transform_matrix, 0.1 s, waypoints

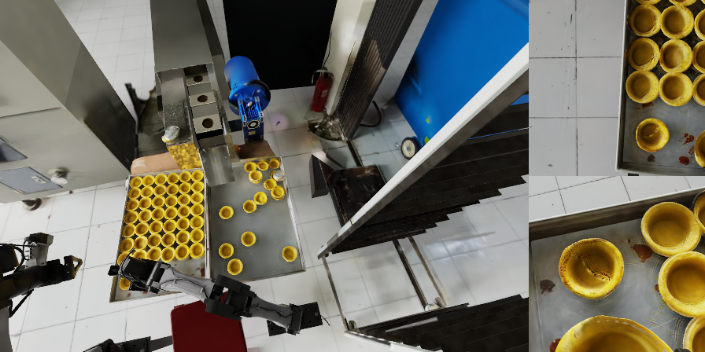R 247 237 97, 19 64 -75, 97 -26 3, 60. L 275 378 294, 44 2 -90, 3 -100 -1, 92. Camera 45 -217 1062, 49 -9 -87, -18 -98 0
right matrix: 0.175 0.965 0.193 0.247 0.725 -0.259 0.638 0.237 0.666 0.028 -0.746 0.097; gripper: 0.060
left matrix: 0.897 0.033 0.441 0.275 0.027 -0.999 0.020 0.378 0.442 -0.006 -0.897 0.294; gripper: 0.092

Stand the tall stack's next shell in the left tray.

right matrix: 0.180 0.971 0.156 0.244 0.732 -0.239 0.638 0.234 0.657 -0.001 -0.754 0.088; gripper: 0.058
left matrix: 0.897 0.032 0.442 0.275 0.026 -0.999 0.020 0.378 0.442 -0.006 -0.897 0.294
